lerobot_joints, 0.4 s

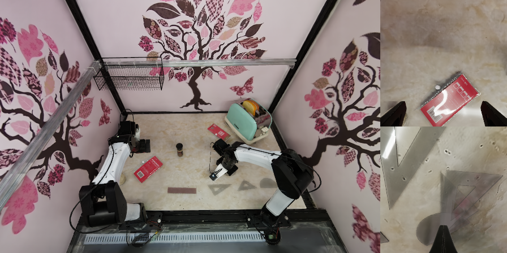R joints 36 97 59 -49 0 -91, 238 -133 45, 4 2 -100, 79 62 4, 0. L joints 6 79 63 -47 2 1, 327 337 164, 45 3 -89, 8 -100 0, 92. Camera -129 64 881, 64 -1 -76, -2 -100 -1
{"right_j1.pos": 35.5, "right_j2.pos": 97.5, "right_j3.pos": 58.6, "right_j4.pos": -48.9, "right_j5.pos": 0.2, "right_j6.pos": -91.2, "right_grip.pos": 0, "left_j1.pos": 5.7, "left_j2.pos": 79.2, "left_j3.pos": 62.9, "left_j4.pos": -47.5, "left_j5.pos": 2.1, "left_j6.pos": 1.4, "left_grip.pos": 100}

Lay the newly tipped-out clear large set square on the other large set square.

{"right_j1.pos": 35.6, "right_j2.pos": 96.8, "right_j3.pos": 59.8, "right_j4.pos": -50.5, "right_j5.pos": 0.0, "right_j6.pos": -91.3, "right_grip.pos": 86, "left_j1.pos": 5.7, "left_j2.pos": 79.2, "left_j3.pos": 62.9, "left_j4.pos": -47.5, "left_j5.pos": 2.1, "left_j6.pos": 1.4, "left_grip.pos": 100}
